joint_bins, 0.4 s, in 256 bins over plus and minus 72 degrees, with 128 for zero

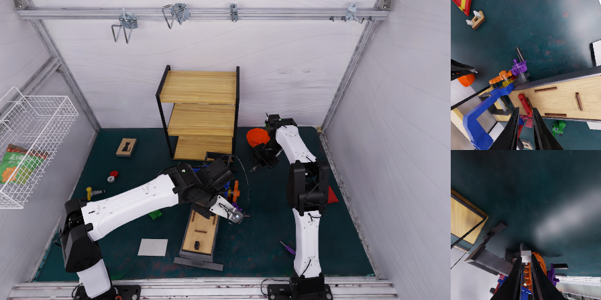R joints 6 129 118 -76 -22 56, 442 -196 99, 1 38 -93, -77 -59 -25, 14. L joints -59 103 96 -62 -6 68, 235 -41 176, 28 -25 -93, -76 54 -37, 21. Camera -139 -67 873, 66 0 -75, -1 -100 0

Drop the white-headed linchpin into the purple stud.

126 102 93 148 110 86 0 120 125 124 127 105 160 59
